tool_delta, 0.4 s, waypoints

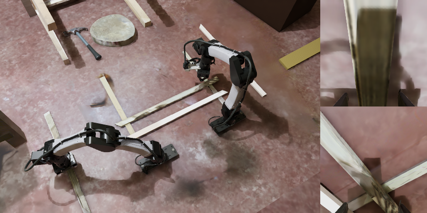R 240 1198 893, -2 100 3, 11 -3 99, 55. L -454 1275 377, 1 100 0, 87 -1 49, 56. Camera 1292, 0 87 50, 100 0 0

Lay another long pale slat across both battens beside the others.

R388581502501497559501 L500500500500500500499
